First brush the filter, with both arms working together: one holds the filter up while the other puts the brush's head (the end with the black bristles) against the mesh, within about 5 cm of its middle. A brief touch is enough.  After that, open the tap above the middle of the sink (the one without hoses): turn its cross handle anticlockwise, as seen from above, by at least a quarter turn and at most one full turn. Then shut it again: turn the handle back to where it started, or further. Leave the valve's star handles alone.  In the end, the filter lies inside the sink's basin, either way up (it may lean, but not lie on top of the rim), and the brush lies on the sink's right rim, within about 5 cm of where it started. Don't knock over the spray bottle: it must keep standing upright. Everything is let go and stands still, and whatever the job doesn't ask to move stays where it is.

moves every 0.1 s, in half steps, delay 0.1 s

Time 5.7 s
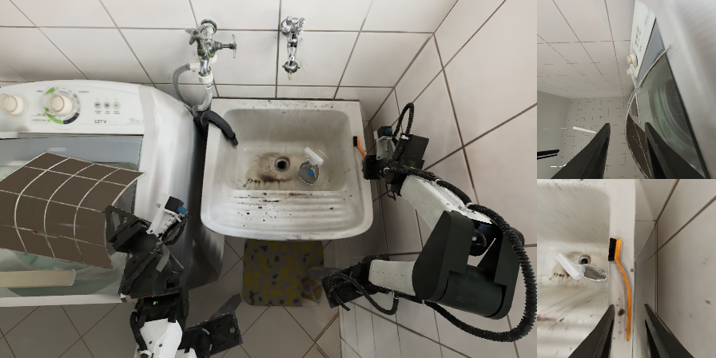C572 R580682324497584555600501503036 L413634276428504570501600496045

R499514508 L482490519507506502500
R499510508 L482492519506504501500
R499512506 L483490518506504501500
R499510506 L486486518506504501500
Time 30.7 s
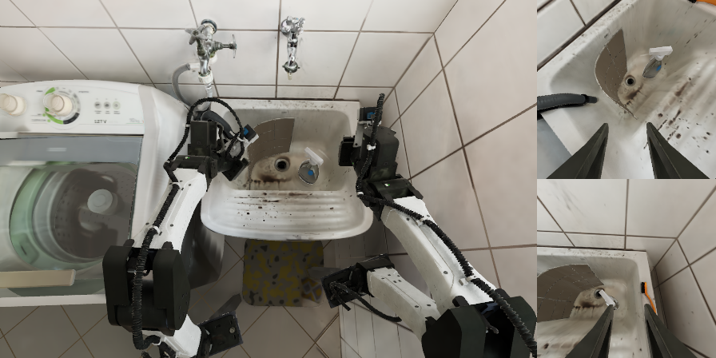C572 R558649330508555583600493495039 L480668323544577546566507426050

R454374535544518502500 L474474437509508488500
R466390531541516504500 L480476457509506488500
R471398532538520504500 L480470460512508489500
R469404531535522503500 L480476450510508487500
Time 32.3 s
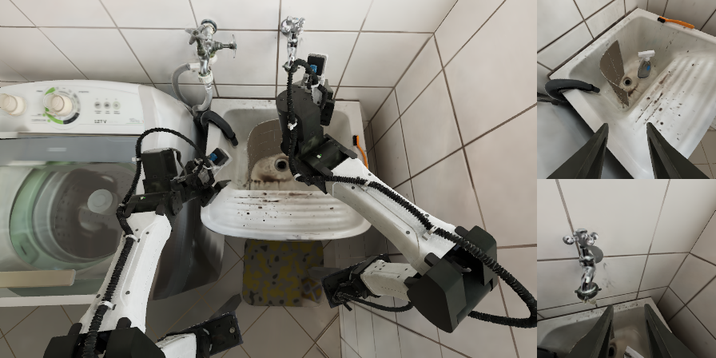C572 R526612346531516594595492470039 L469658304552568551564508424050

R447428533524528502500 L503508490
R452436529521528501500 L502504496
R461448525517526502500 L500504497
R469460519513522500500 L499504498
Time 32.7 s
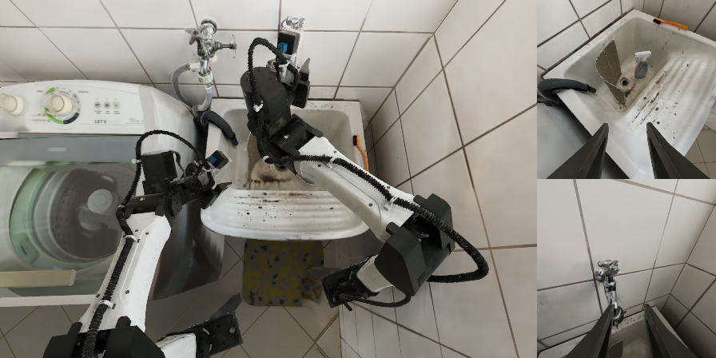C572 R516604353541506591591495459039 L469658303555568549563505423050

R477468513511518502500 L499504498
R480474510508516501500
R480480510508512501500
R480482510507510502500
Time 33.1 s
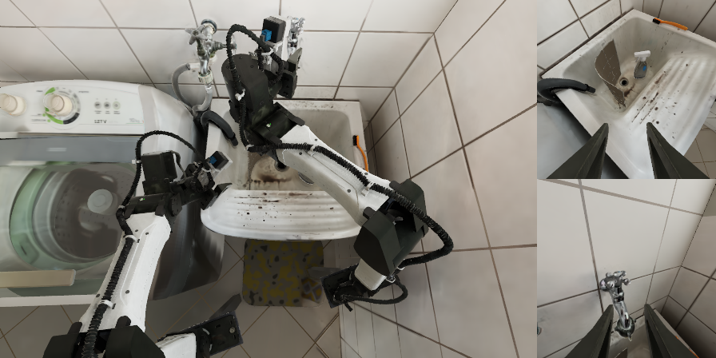C572 R512600356549503587587496451039 L469659303555568549563505423050

R480488507506508501500
R480488507504508502500
R479488509504508502500
R479490509503508500500
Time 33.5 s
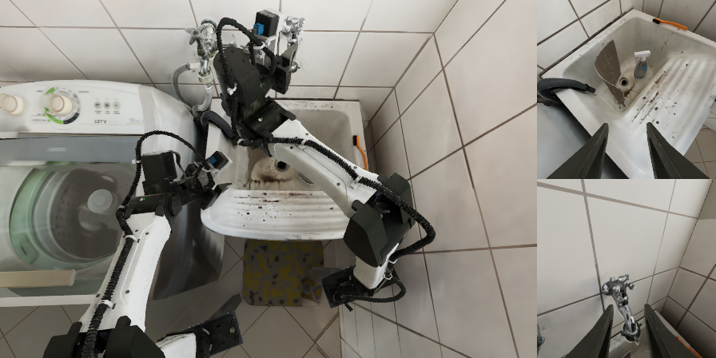C572 R510598357552501585585498448039 L469659303555568549563505423050

R484498505
R487504502
R490504500
R490502500
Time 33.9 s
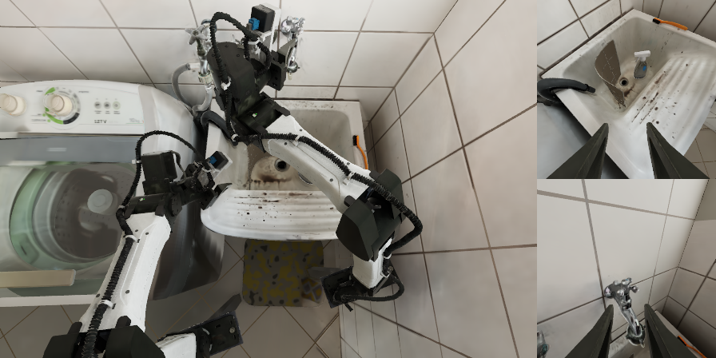C572 R509597358555500584584499445039 L469659303555568549563505423050

R489502498
R490502500
R490502500
R493504500
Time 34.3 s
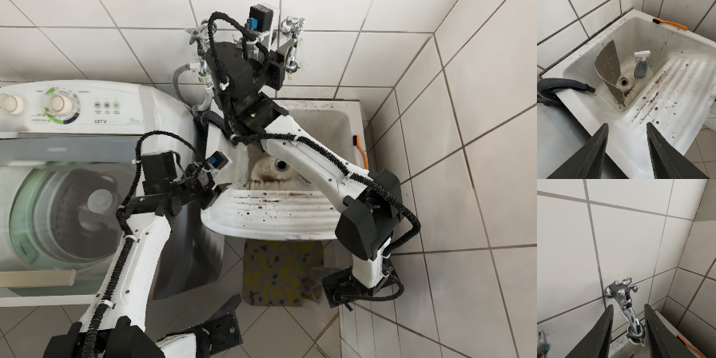C572 R508597358555500584584498445039 L469659303555568549563505423050

hold
hold
hold
hold
R502500506501502502540
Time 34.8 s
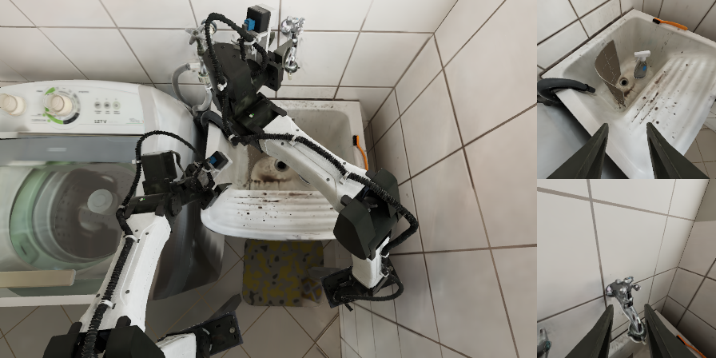C572 R508598358555500583583498445039 L469659303555568549563505423050

R504500512501504502540
R511500524500510500525
R517504532500516500506
R523506537499518498500
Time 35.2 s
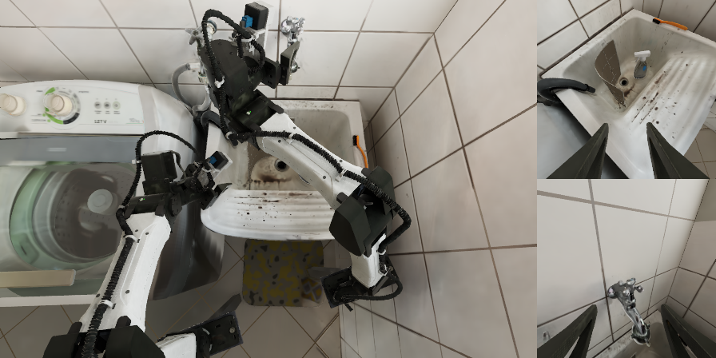C572 R506597360557500582582500443084 L469659303555568549563505423050

R532510539498520497500
R542510539496518498500
R541506534496516498500
R535504523496510498500
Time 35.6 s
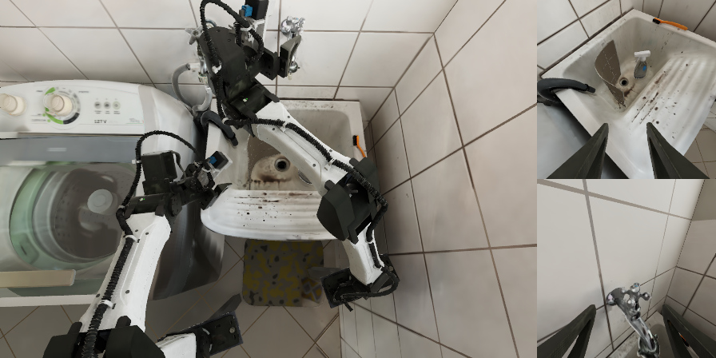C572 R509598366563500578578499437084 L469659303555568549563505423050

R529506518499508498500
R526510518500506500500
R525510519500506500500
R526508521501506502500
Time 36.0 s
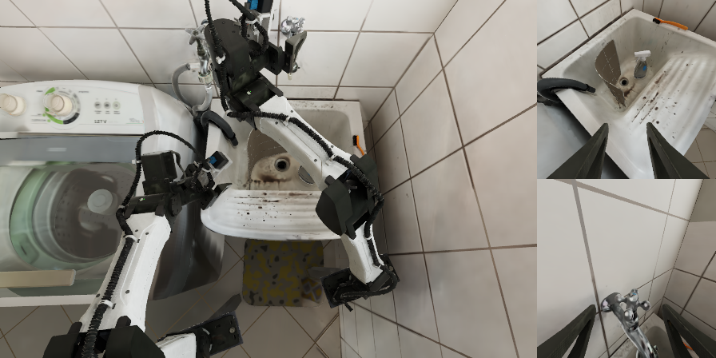C572 R512598368565500576576497435084 L469659303555568549563505423050

R523504517501506502500
R523502517
R523504517
R522506516
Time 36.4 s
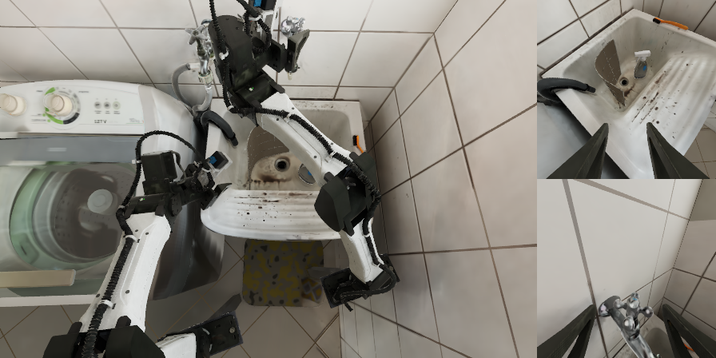C572 R514598370567500574574498433084 L469659303555568549563505423050

R518506514
R511506512
R510506510
R510506510
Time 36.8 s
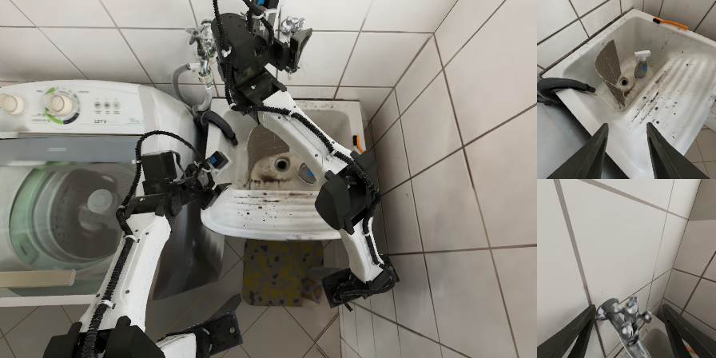C572 R515598370568500574574498433084 L469659303555568549563505423050

R510506510
R509506508
R505506506
R501504504
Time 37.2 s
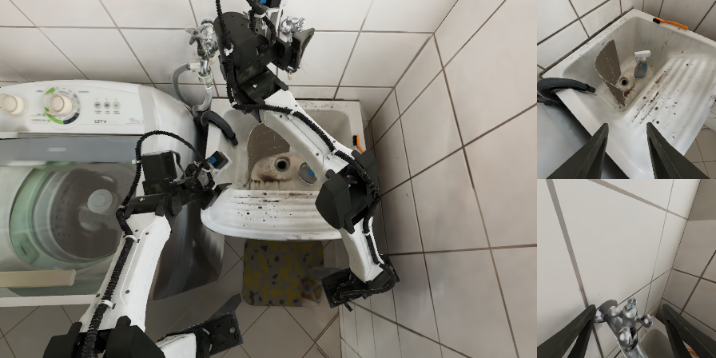C572 R516598371568500573573497432084 L469659303555568549563505423050

R497502502
R497502502
hold
hold
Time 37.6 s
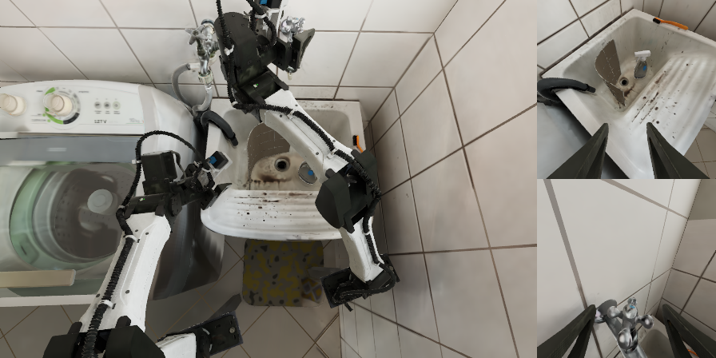C572 R516599371569500573573497432084 L469659303555568549563505423050

hold
R497498500501500502495
R497498500501500502495
R498498501500500500490
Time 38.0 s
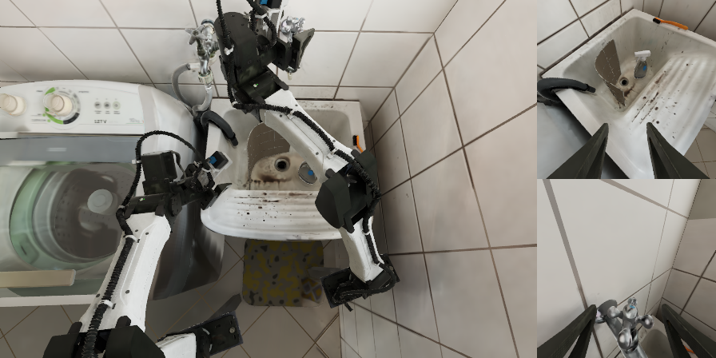C572 R516599371569500573573497431081 L469659303555568549563505423050

R500500500500500500490
R500500500500500500490
R499500498500500500490
R499500498500500500490
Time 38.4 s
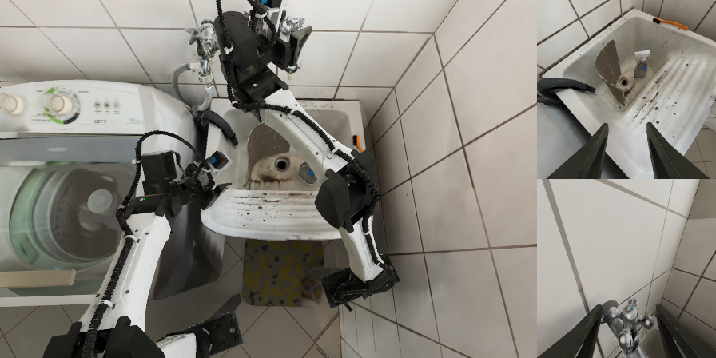C572 R516599371569500573573498431064 L469659303555568549563505423050

R500502500500500500490
R500500500500500500490
R499502498500500500490
R500500500500500500490
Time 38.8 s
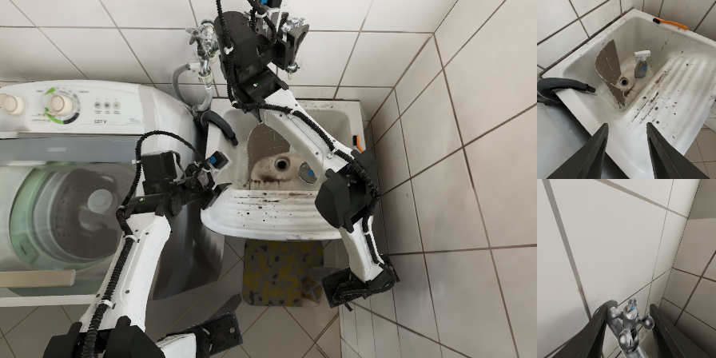C572 R516599371569500573573498431051 L469659303555568549563505423050

R497500500500500500490
R498500501500500500495
R498500501500500500495
R500500500500500500495
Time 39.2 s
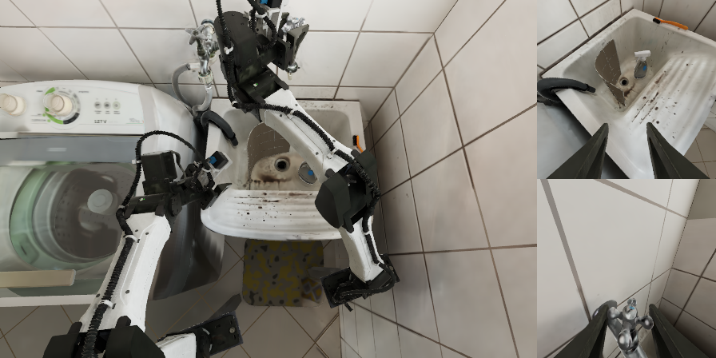C572 R516599371569500573573498431051 L469659303555568549563505423050

R498500501500500500505
hold
hold
hold
hold
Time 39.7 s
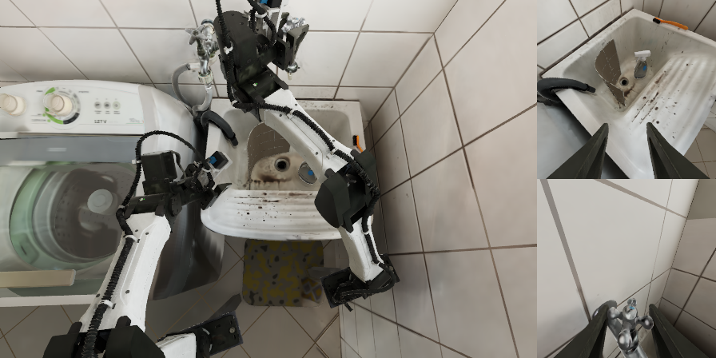C572 R516599371569500572572498431051 L469659303555568549563505423050

R497500502500482500500
R497500502500466500500
R492502503500452500500
R491502504500446500500
R491502504500444500500
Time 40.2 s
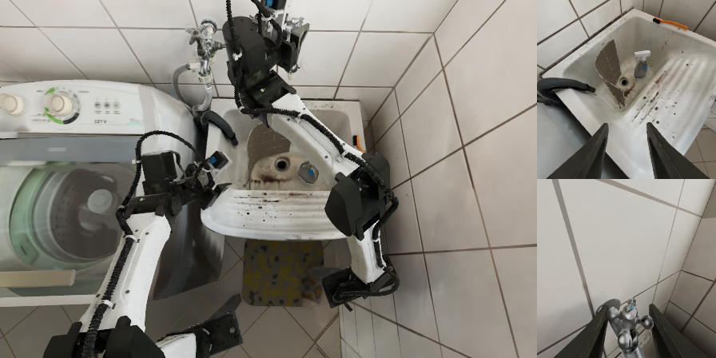C572 R516599372558500582582498442051 L469659303555568549563505423050

R491502504500442500500
R490502503500442500500
R490502503500440500500
R490502503500440500500
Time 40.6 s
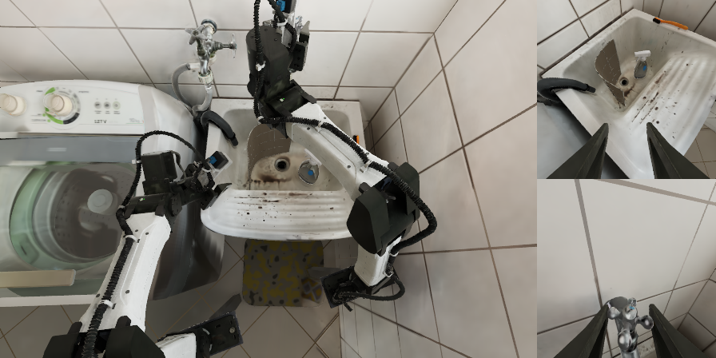C572 R516599372535501594594498465051 L469659303555568549563505423050

R488502501500438500500
R487502502500438500500
R487502502500436500500
R486502501501436502500
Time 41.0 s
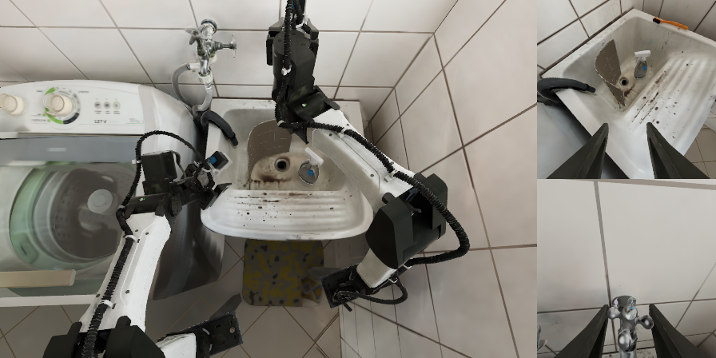C572 R515599373506502600600498494051 L469659303555568549563505423050

R486502501501434502500
R486502501503434500500
R484502499504434502500
R486502498504436502500
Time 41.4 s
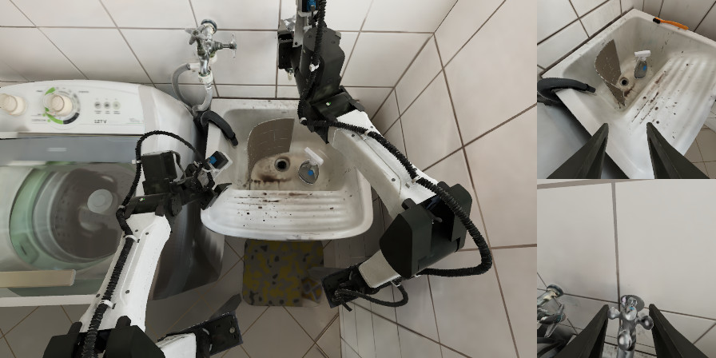C572 R514599373477504597597499523051 L469659303555568549563505423050

R486502498505438504500
R488502497505440504500
R486502495505440504500
R486502495504442505500
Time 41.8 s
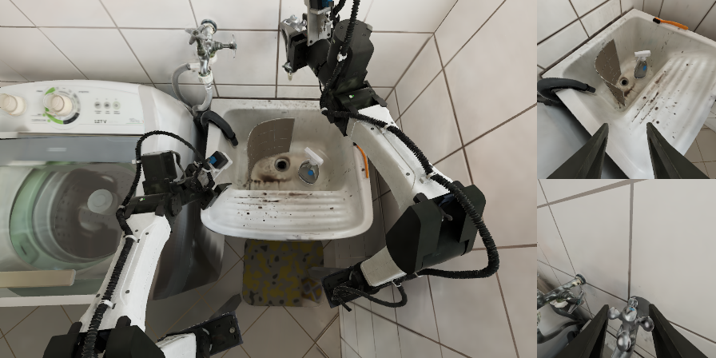C572 R513599373452504588588499548051 L469659303555568549563505423050

R488502494504444505500
R488502494501444504500
R488502494501444504500
R488500494501446504500
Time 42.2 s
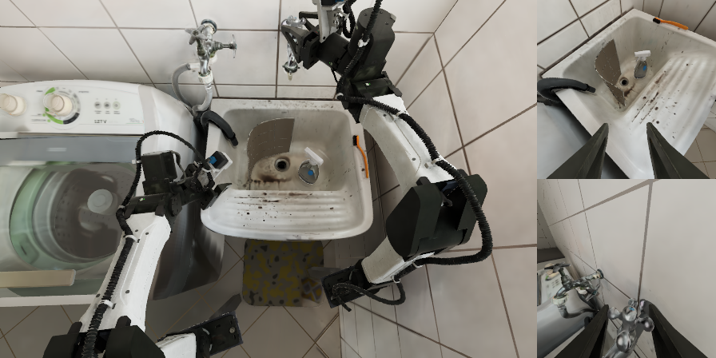C572 R512599372428503570570500572050 L469659303555568549563505423050

R490500493500448503500
R491500494498466504500
R495500496497484502500
hold
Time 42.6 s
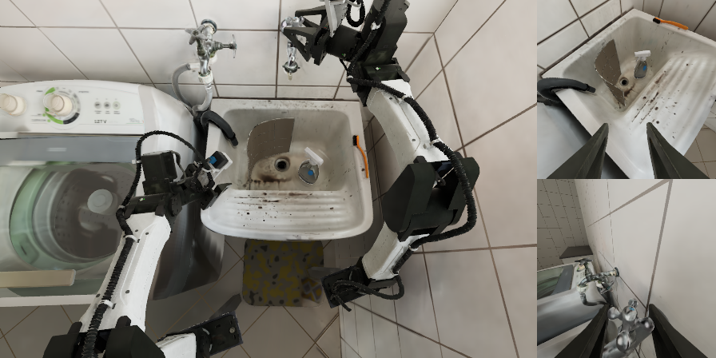C572 R511599372413501549549500587050 L469659303555568549563505423050

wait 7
R501500504497518502500
R502500506497532502500
R505502506497548502500
R506502508498558501500
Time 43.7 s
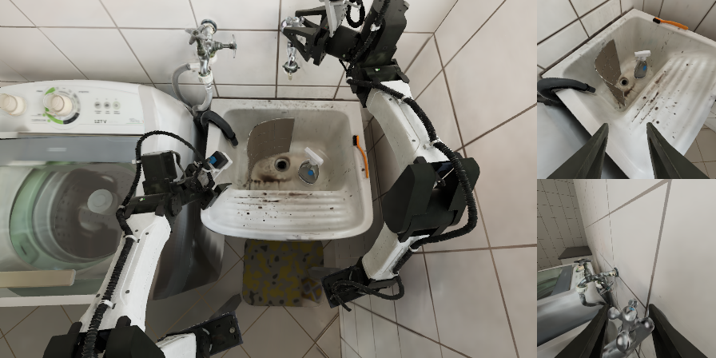C572 R511599372415501553553500585050 L469659303555568549563505423050

R507502510498562501500
R509502508498562501500
R509502508498564501500
R509502508500564500500
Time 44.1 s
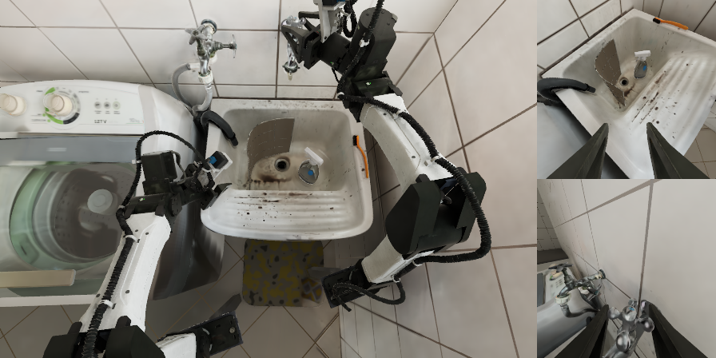C572 R512599373434502575575501566050 L469659303555568549563505423050

R510502507500564500500
R510502507503564500500
R512502506504564499500
R511502504506564498500
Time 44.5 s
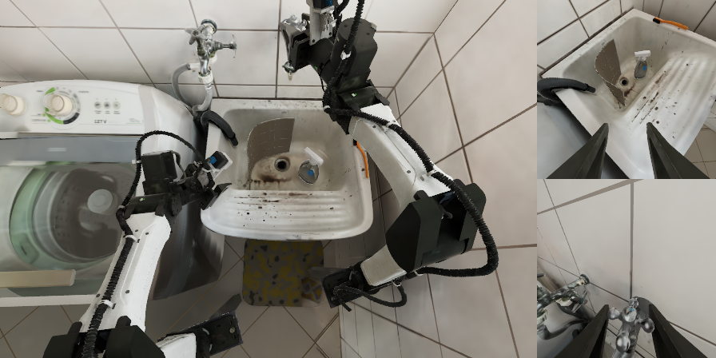C572 R513599373455504589589502545050 L469659303555568549563505423050

R512502503506562495500
R514500502507560492505
R513500500505558494500
R513500500504558492500
